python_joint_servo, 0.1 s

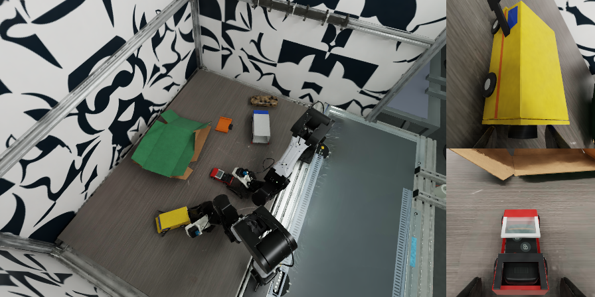R joints 74 121 54 12 62 52, 251 31 19, 92 1 -39, 1 -100 0, 70. L joints -28 97 17 45 -37 -73, 331 241 28, 85 22 -47, 51 -53 68, 47. Camera 127 384 944, 22 -45 -87, -90 -44 0
right.servo_j([1.290, 2.113, 0.936, 0.215, 1.083, 0.902])
right.gripper.move(0.070)
left.servo_j([-0.495, 1.694, 0.295, 0.782, -0.639, -1.283])
left.gripper.move(0.047)

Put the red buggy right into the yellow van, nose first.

right.gripper.move(0.030)
left.servo_j([-0.491, 1.697, 0.297, 0.786, -0.631, -1.276])
left.gripper.move(0.010)
